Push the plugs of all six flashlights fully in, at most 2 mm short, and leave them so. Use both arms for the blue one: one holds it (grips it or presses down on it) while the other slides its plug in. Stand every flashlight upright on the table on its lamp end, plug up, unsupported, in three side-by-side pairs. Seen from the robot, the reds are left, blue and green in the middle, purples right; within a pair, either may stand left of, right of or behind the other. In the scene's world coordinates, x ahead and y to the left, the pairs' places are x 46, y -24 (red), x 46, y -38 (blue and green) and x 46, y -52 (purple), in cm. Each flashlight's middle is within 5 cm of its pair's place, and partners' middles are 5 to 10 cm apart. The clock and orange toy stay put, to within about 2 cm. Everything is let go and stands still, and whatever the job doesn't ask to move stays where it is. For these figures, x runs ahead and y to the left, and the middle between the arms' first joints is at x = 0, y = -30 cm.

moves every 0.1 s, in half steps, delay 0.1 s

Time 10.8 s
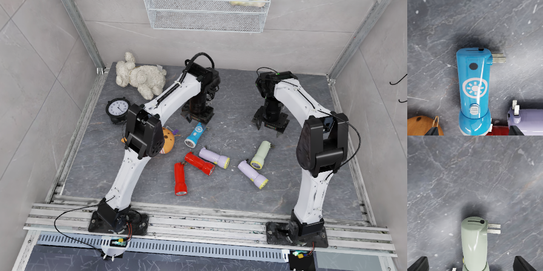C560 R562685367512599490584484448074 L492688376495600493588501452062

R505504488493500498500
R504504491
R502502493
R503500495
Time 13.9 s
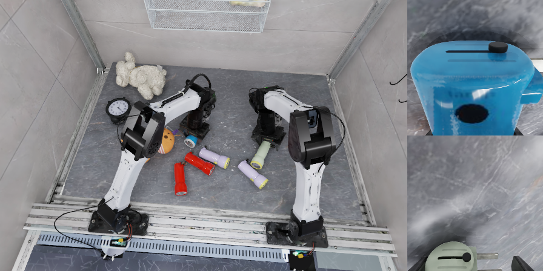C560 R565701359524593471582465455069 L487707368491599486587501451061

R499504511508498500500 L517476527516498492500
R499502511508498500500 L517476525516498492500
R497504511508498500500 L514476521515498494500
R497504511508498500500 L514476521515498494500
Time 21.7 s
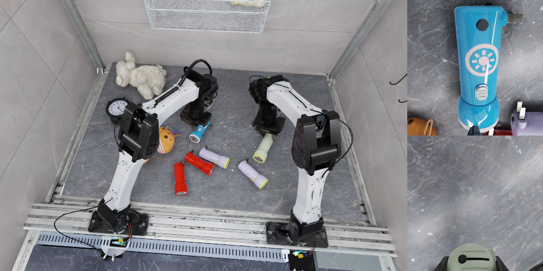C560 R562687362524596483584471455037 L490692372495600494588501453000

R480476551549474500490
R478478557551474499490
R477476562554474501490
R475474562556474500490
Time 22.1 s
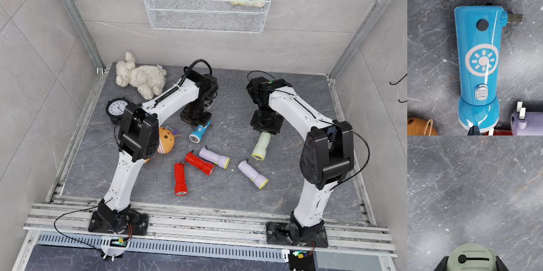C560 R559682365523597506590481460037 L490692372495600494588501453000

R475470564558474500490
R472466569560474501490
R471464573560474501490 L500500500500500500540
R470462576560474501490 L500500500500500500540
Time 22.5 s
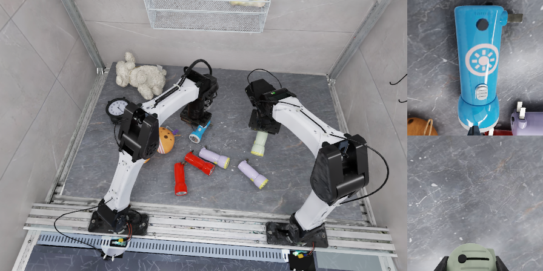C560 R556677368520593531594490468037 L490692372495600494588501453007

R468458576562474501490 L500500500500500500540
R466452575563474502490 L500500500500500500524
R464448575565474504490 L500500500500500500516
R464442577567476505490
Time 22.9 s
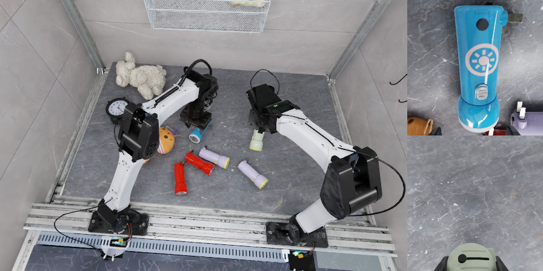C560 R552674372514584552598497479037 L490692372495600494588501453059

R462438578569476505490 L512500513505502505500
R460432578569476505490 L526498528509502510500
R456430579570474507490 L532524537513502511500
R454428580572474506490 L528562536512500515500
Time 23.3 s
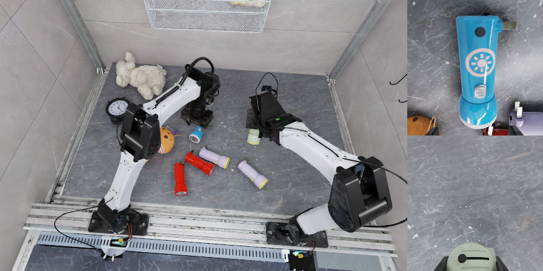C560 R549671377506570571600501491037 L492690375494600498588504452061

R447436584572474508490 L504590515502498516500
R440442586573472510490 L496592516503496512500
R430448590573472512490 L495574514501498506500
R426462589573470510490 L500554516
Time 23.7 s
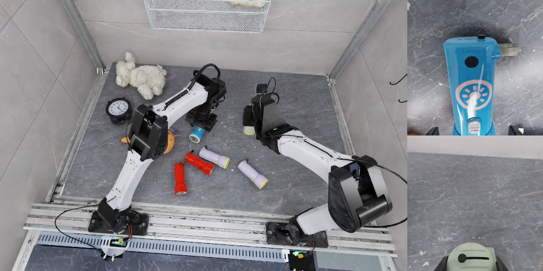C560 R544668385496551586600502503037 L493699376487599499587511452061

R427464585573470510490 L505534521506498499500
R428454581575470512490 L504530517
R436454570573472512490 L502526514
R447458559568476514490 L499524513
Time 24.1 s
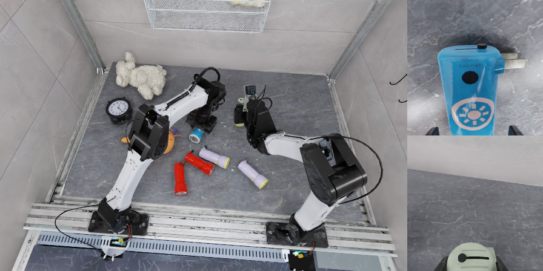C560 R535674396484533593599501517037 L494701377488599501587511452061

R460456545559482512490 L499524511
R474454534551488512490 L499524511
R480448528544492511490 L499524511
R488454524538494511490 L498524509
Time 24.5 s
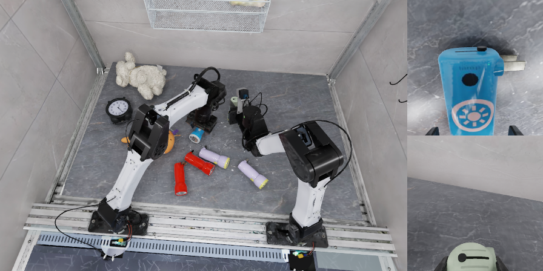C560 R530678400476520595597500525037 L494701377488599501587511452061

R491462521532496510490 L498524509
R492468518529496509490 L498524509
R492470517527496510490 L498524509
R494476516525496508490 L498524509
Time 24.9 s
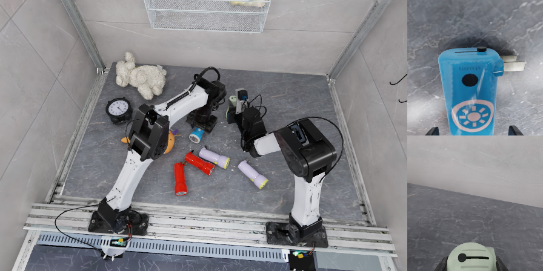C560 R528679402474514596597500526037 L494701377488599502587511452061

R493482514522498507490 L498522507
R495482514520498507490 L497520505
R499484511520498505490 L497514505
R500482508517498504490 L497514505
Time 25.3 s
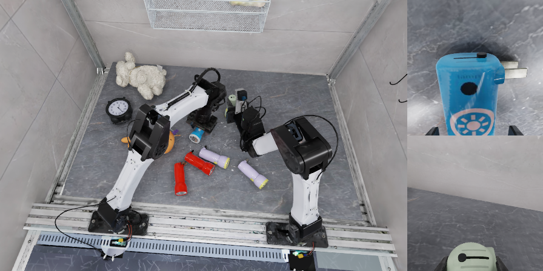C560 R528679403473510596596500527037 L494703377488599502587511452061

R500482506516498504490 L497514503
R500484506516498504490 L499514502
R500484506516498504490 L497514503
R500484506516498504490 L497512503
R500482506516498504490 L497512503
R500482506516498504490 L497512503
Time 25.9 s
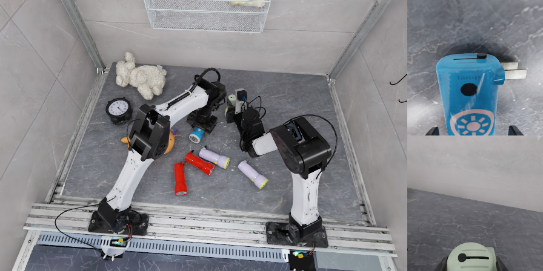C560 R527679403473509596596500527037 L494703377488599502587511452061

R500482506514498505490 L497512503
R500482506514498505490 L497512503
R501482506514498505490 L499512502
R501482506514500505490 L499510502
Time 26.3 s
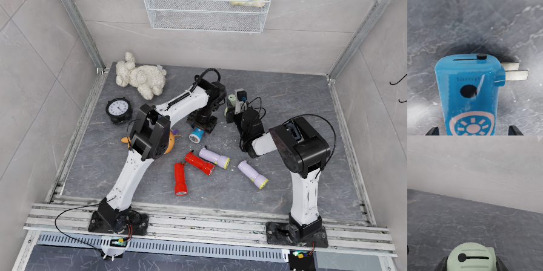C560 R527679403473508596596500527037 L494703377488599502587511452061

R501482506513500503490 L499508502
R501482506511500503490 L499508502
R501482506511500503490 L499508502
R501482506511500503490 L499508502
R501482506511500503490 L500508502
R501482506511500503490 L500508502
R501482506511500503490 L500504502
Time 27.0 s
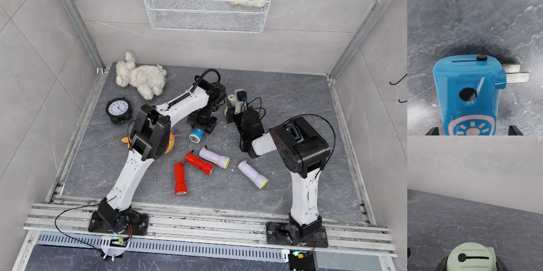C560 R527679403473508596596500527037 L494704377487599501587512452061

R501482506511500503490
R503484503509500504490
R501482504507500504490
R500484502507500502490
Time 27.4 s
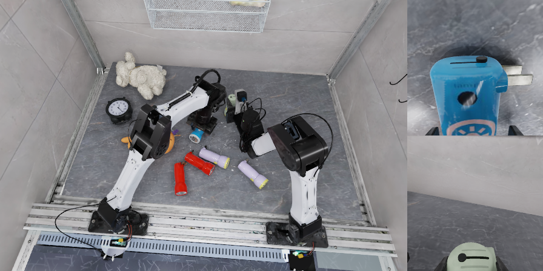C560 R527679404473506596596500527037 L494704377487599501587512452061

R500484502507500502490
R500484502507500502490 L501496504502500500460
R500484502505500503490 L500496502502500500460
R500484502505500503490 L502496501502500500460
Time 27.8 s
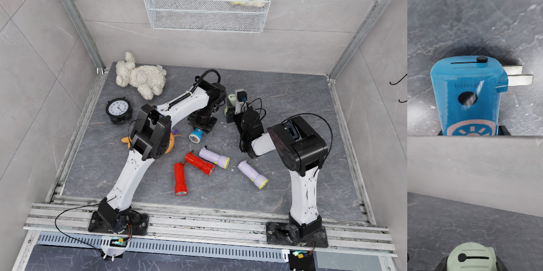C560 R527679404473505596596499527037 L494704377487599501587512452040

R500486502 L502496501500500498464
R500484502 L500496502500500498464
R500484502 L500496502500500498464
R500484502505500503490 L502458501503500497490
R500484502505500503490 L502422501507500494490
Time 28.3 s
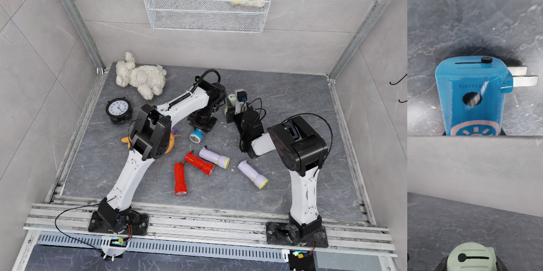C560 R527679404473505596596499527037 L494704377487599501587512452036

R500486502 L502386501510500491490
R500486502 L500360500512500491490
R500488500 L497392495510500491490
R500490500 L492428492507500494490
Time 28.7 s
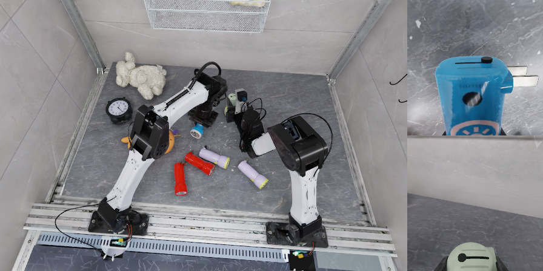C560 R527678404473504596596500527037 L495695379490599504587511453036

R500490500 L488468487
R500490500 L491488488
R500490500 L494490493
R500492500 L500484502507500494490
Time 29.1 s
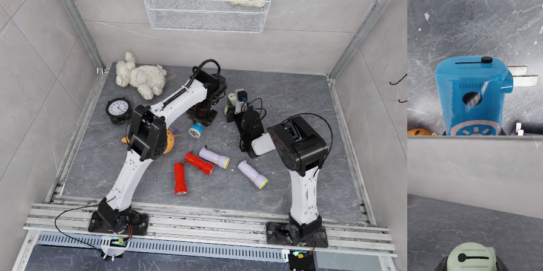C560 R527678404473504596596500527037 L494694378489599503587511453036

R500492500 L503480505508500492490
R500492500 L505478505510500491490
R500492500 L505470505510500491490
R500492500 L505462505510500491490
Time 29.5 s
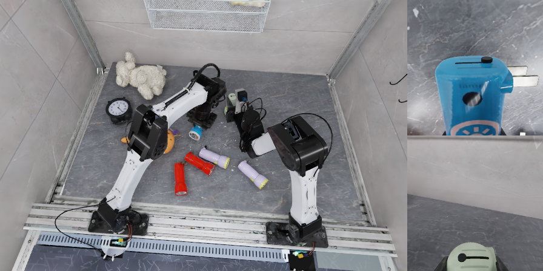C560 R527678404473504596596500527037 L494698377488599502587512452036

R500494500 L506454507510500491490
R500494500 L505454505510500491490
R500494500 L503452503508500492490
R500496500 L503454503508500492490
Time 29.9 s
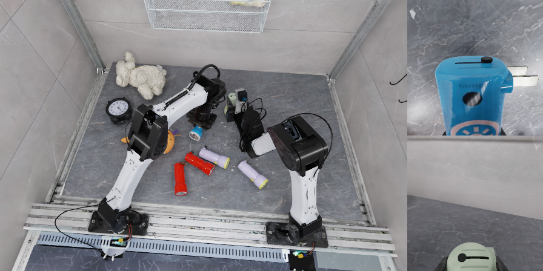C560 R527678404473503596596500527037 L494698377488599503587512453036

R500496500 L503452503508500492490
R500496500 L503452503509500494490
R500496500 L503452503509500494490
R500496500 L503454503509500494490
L503452503508500492490
R500496500 L503452503508500492490
L503452503508500492490
L503454503508500492490
L500500500500500500490
L500500500
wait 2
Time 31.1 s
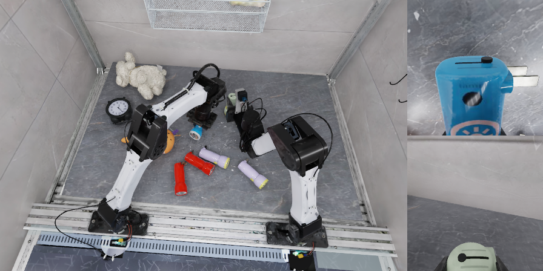C560 R527677404473503596596500527037 L494697378489599504587511453036

L500498500500500500490
L500492500501500498490
L500488500
L500490500
L502490500
L500490500
L500490500
L500490500
L500490500
L500490500
L500490500
L500490500
L500490500
L500490500
L500490500
L500490500
L500490500
L501488498505504495490
L501488496506506490490
L502484493510512481490
L508478498515518471490
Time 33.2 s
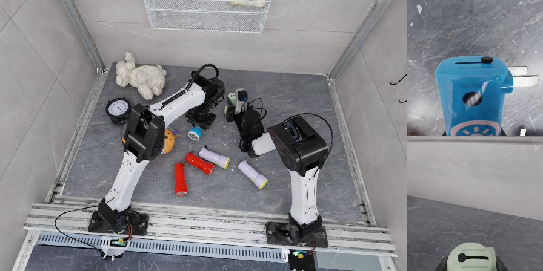C560 R527677404473503596596500527037 L493696376490599505587511452036

R500506500 L513472501519524462490
R500512500 L520468505523528455490
R500514500500500500526 L527468510527530452490
R500516500500500500526 L534468510528532449490
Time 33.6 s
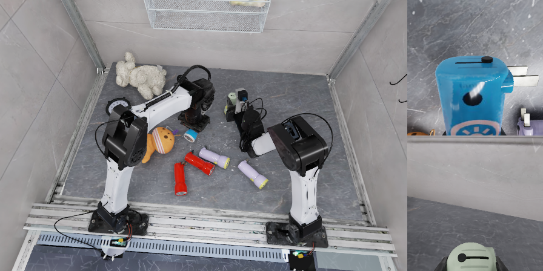C560 R527677404473502596596500527038 L490692372505599511584502446036

R500518500498500499523 L535468509530534449490
R500524498493500498500 L538468511530536449490
R503520489491496496500 L538464511530536449490
R505512480491494496500 L538460511532536448490
